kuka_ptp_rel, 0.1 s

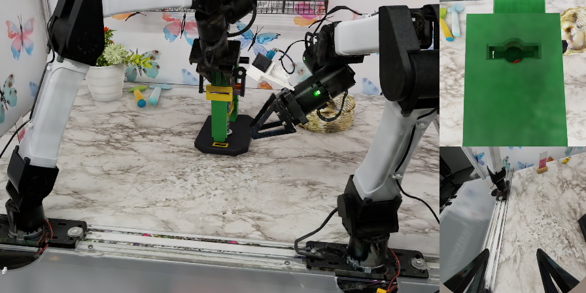R joints 18 74 52 -62 -55 -62, 150 -102 178, -22 81 -55, 96 7 -28, 74. L joints -47 117 115 -65 -19 -40, 368 0 190, 49 -3 -87, -5 -100 0, 36. Camera -722 -154 617, 87 12 -48, 14 -99 0

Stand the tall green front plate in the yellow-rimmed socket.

R: GRIP(74.3)
L: PTP_REL {A1 -0.01, A2 -0.14, A3 -0.50, A4 0.33, A5 -0.01, A6 -0.02}
L: GRIP(24.8)
